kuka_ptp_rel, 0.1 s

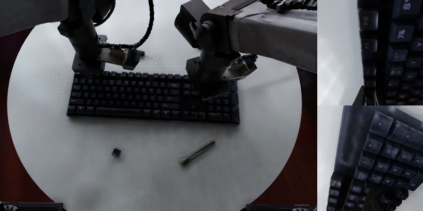R joints 33 113 80 -57 0 105, 301 -114 42, -1 0 -100, -95 -32 1, 0. L joints -24 122 91 -61 0 70, 362 153 34, -2 2 -100, -100 5 2, 16. Camera 59 -8 549, 38 0 -93, 1 -100 0

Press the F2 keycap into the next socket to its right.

R: PTP_REL {A1 0.00, A2 0.10, A3 0.15, A4 -0.05, A5 0.00, A6 0.00}
L: PTP_REL {A1 0.01, A2 -0.21, A3 -0.22, A4 0.16, A5 0.03, A6 0.02}
L: GRIP(30.2)
